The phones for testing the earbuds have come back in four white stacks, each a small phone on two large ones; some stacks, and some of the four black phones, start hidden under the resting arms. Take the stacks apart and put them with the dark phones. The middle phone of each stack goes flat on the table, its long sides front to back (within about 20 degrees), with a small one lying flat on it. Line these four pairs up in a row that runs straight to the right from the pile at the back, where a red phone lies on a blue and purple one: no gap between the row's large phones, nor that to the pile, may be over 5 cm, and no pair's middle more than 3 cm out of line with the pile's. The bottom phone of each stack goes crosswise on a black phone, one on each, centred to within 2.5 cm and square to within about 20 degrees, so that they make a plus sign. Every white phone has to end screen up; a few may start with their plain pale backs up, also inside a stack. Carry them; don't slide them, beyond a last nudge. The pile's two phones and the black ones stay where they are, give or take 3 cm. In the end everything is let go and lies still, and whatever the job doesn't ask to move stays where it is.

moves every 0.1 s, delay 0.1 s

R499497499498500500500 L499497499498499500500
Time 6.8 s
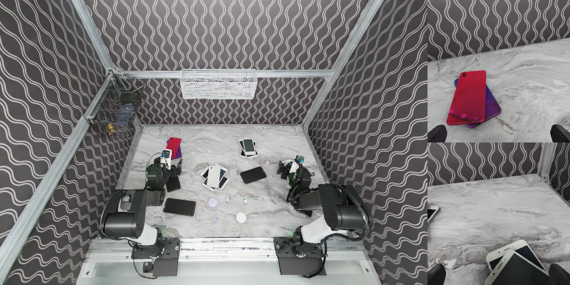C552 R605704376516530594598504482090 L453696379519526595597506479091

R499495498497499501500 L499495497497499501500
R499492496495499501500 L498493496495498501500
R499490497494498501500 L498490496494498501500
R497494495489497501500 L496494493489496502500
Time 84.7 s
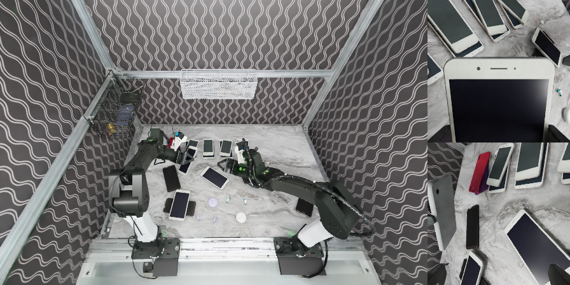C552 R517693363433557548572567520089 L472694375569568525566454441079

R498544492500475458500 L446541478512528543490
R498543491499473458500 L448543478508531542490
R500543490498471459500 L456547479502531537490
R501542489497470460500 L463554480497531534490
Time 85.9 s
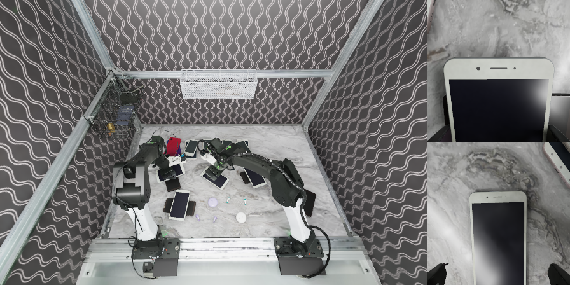C552 R505711366474595518561502580089 L450718369523597511536502407079

R509517490495498492500 L499507488496500501490
R507516491495499493500 L499503493
R506516491495500494500 L500500496
R506515492495500494500 L500500497
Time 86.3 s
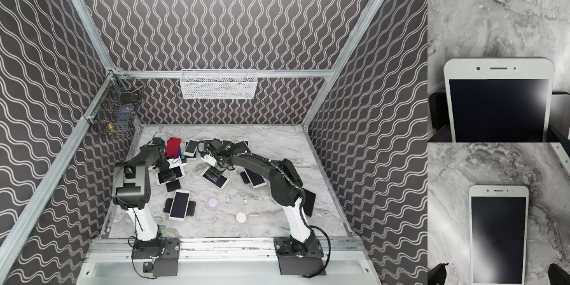C552 R506712365476596517558501581089 L450720367522597509536500407079

R505514493496500495500 L500500497
R504510495497501496500 L500500497
R502504497 L500500498
hold
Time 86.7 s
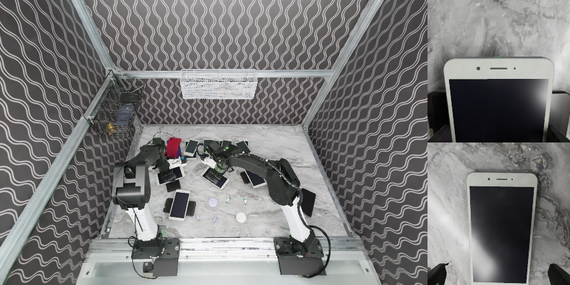C552 R508716363481597513558501581089 L450720366522597508536499407079

hold
hold
hold
hold
R496508506
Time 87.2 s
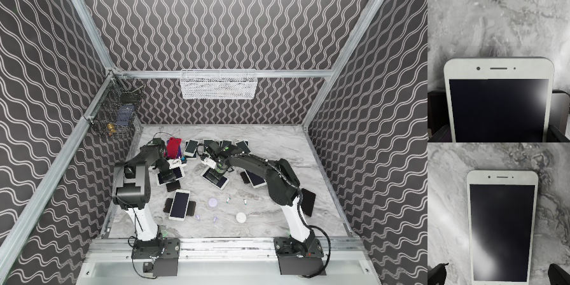C552 R508716363481597513558500581089 L450720366522597507536499407079

R493517511
R493524510
R496527507
R498521505
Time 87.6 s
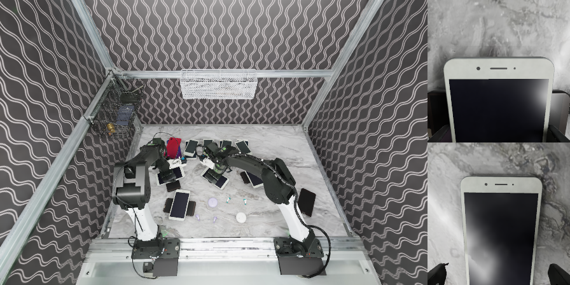C552 R506721365482598512559501581089 L450720366522597507536499407079

R499516504
R500515502
R502515501
R503512500
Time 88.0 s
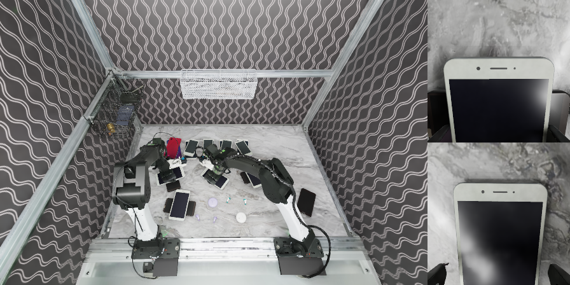C552 R505724365481597513559500581089 L450720366522597507536499407079

R503510500
R502508501
R503508500
R503508500
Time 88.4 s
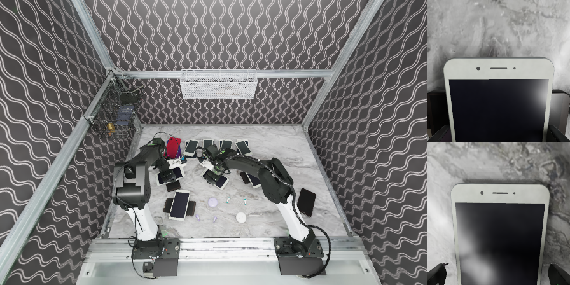C552 R505725366481597513559500581089 L450720366522597507536499407079

R503507500
R503506500
R502504500
R501502500
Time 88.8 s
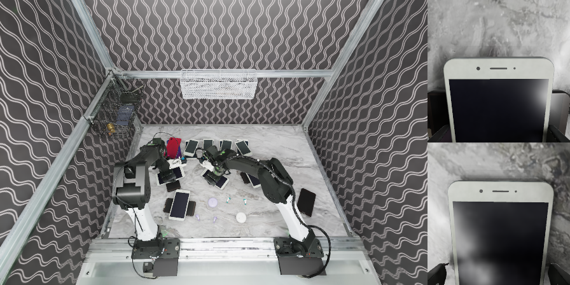C552 R505727365481597513559500581089 L450720366522597507536499407079

hold
hold
hold
R500500499500500500460 L498503500
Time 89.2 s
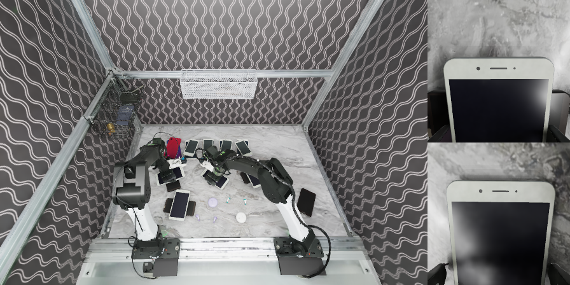C552 R505727365481597513559500581089 L450720366522597507536499407079

R500500499500500500460 L496507500
R500500499500500500460 L497511500
R501500500500500500460 L498514500
R498483502501500502460 L498514500
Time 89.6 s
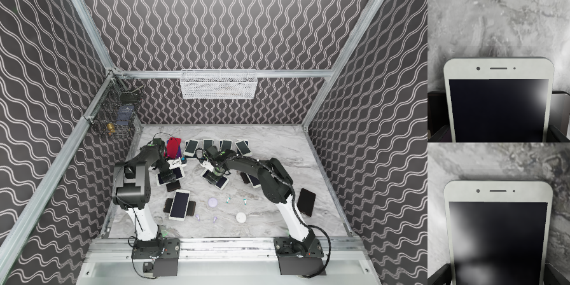C552 R506727365481597513559500581078 L450721365522597508536499407079

R496466504503500504490 L499514501
R503447502504500505490 L498514500
R510427501505499506490 L498515499498500501490
R532423497508498507490 L499512498498500500514
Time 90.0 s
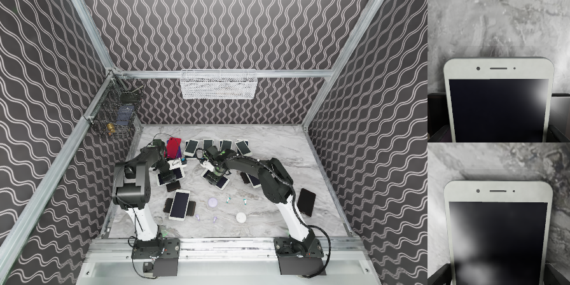C552 R507725364482598512559500581078 L450722366522597509536501407079

R551428493510496508490 L499510499498500500512
R572451484507495505490 L499498498498500500511
R577471482505494503490 L499486498
R574484481504493503490 L499472495497500500500
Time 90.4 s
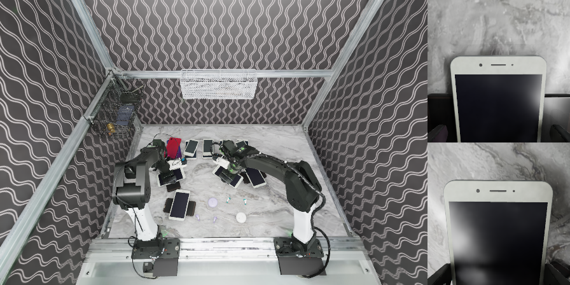C552 R526710359480597515559500581078 L450722366522597509536500407089

R572489480504492503490 L499460496497500500500
R569487482506491503490 L498458498499500500500
R568485484507490504490 L498464498
R568486484507489503490 L498479496
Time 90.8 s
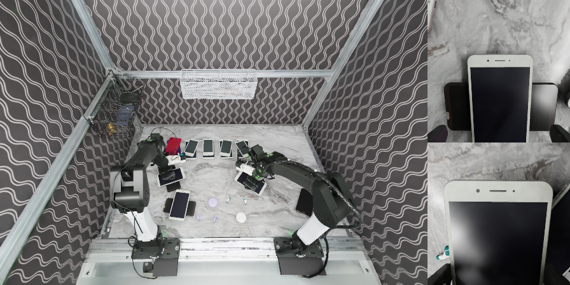C552 R554712351482598512558501581078 L450710367522597510536501407089

R570489482506488503490 L498489496497500500500
R570494478503487502490 L498496496
R570498474501486501490 L498497498
R569497474501486500490 L498497500
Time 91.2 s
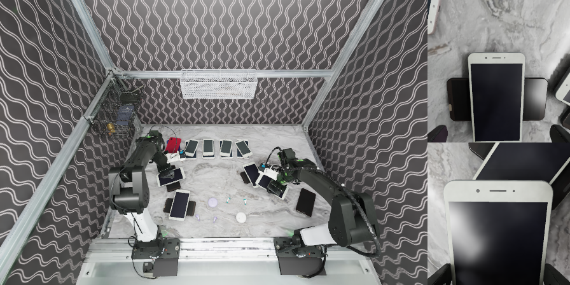C552 R581711345481597514557499582078 L450706365522597507536499407089

R569494474502485500490 L498497502
R568493473502486501490 L498497502
R567494472502487502490 L498497502
R557503476501489502490 L498497502
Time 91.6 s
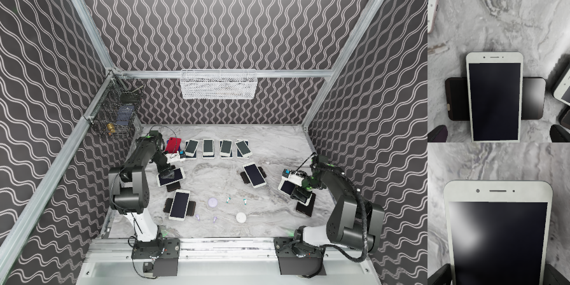C552 R608712338482597514557499582078 L450706365522597507536498407089

R549510484502490501490 L498498502
R524513490501490502490
R506512494501491503490
R496505498501492503490
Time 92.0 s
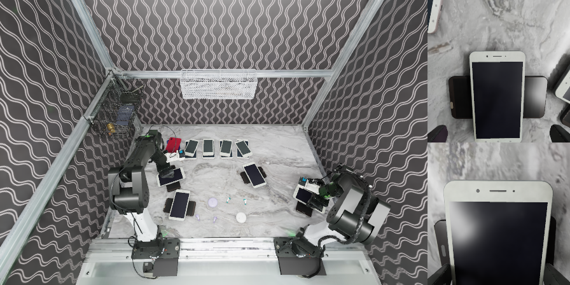C552 R623718332480597511554501584078 L449706366522597507536499407089

R493501497501495503490
R494497499501497503490
R494496499501498503490
R494495499501498503490
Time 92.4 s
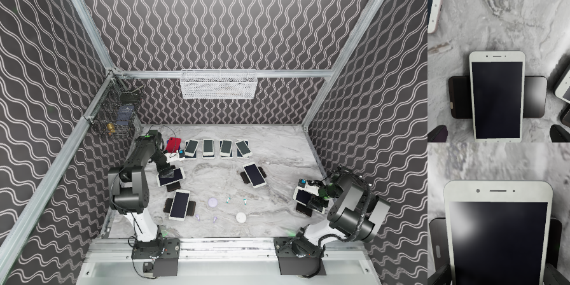C552 R623720332480597511551501586078 L449706366522597507536499407089

R494495499500498503490
R494496498500498503490
R495496498
R497496499
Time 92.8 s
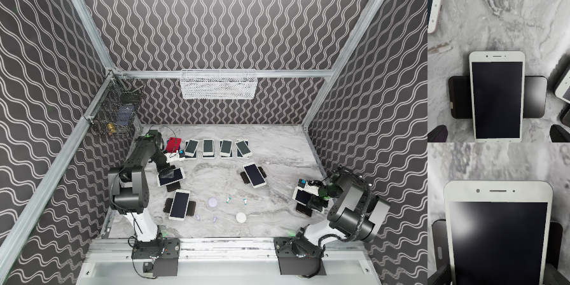C552 R622720331478597511549501587078 L449706366522597507536499407089

R499496500
R500497501
R502497502
R502497502
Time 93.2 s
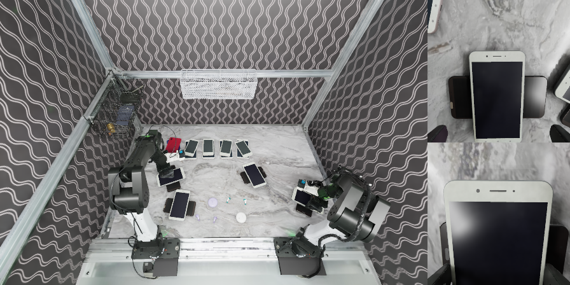C552 R621719331476597510549503587078 L449706366522597507536499407089

R502498502
R501499501
hold
hold
